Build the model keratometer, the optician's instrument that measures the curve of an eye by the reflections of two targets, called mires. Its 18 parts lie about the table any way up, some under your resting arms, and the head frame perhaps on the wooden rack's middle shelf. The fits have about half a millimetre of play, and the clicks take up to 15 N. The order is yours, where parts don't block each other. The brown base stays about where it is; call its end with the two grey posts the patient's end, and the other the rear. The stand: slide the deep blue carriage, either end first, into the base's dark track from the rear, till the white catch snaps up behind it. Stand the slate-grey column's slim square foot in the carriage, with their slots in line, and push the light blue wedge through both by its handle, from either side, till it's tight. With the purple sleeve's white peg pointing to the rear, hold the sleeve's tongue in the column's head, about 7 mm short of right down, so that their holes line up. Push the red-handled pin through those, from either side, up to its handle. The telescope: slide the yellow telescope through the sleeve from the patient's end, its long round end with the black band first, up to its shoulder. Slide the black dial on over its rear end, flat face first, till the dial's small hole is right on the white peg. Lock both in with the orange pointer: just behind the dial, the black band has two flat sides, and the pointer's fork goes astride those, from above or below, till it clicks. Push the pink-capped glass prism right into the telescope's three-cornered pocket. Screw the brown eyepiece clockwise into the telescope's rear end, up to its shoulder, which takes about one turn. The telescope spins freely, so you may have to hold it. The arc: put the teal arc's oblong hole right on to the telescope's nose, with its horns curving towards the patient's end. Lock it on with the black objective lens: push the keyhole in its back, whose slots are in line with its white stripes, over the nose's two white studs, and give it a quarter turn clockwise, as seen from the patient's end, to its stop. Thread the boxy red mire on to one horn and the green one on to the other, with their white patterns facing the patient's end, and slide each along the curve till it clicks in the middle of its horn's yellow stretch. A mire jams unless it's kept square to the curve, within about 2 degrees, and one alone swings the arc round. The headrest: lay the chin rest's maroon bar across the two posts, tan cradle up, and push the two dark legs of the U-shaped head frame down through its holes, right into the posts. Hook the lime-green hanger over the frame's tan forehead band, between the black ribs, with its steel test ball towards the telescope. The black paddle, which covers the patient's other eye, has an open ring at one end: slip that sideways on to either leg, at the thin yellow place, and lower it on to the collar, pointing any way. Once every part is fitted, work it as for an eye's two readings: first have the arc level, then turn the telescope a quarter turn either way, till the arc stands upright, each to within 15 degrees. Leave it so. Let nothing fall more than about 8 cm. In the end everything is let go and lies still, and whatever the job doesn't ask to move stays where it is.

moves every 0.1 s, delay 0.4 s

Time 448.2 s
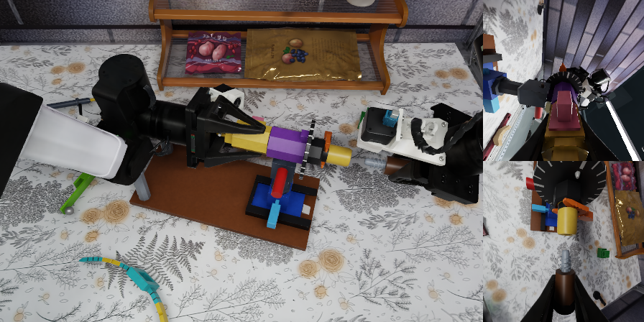C553 R551604323466587537523470593026 L507603334596499473506403525038

R492502504499499505490
R492502503499499504490
R493501501499499504490
R495501500499499503490
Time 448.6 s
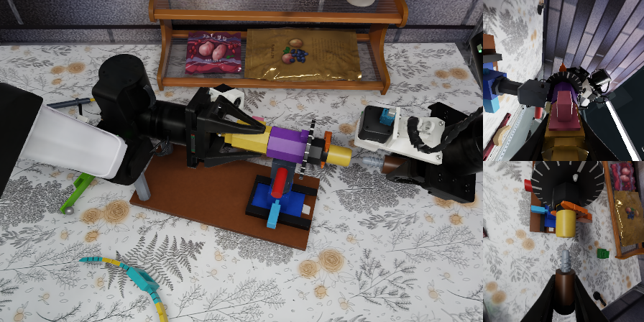C553 R551604324466586537524470592026 L507603334596499473506403525038

R497501499
R498502498
R500502498
R501501499
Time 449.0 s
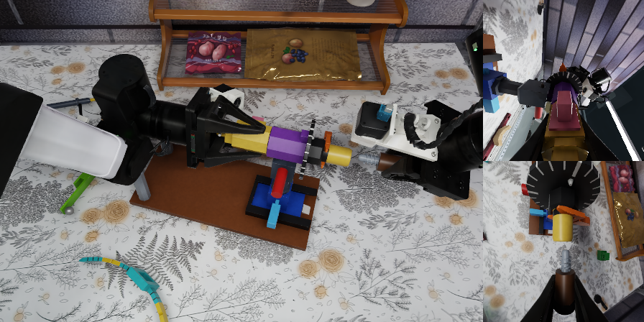C553 R550604325464586537525471592026 L507603334596499473506403525038

R501501499
hold
hold
hold
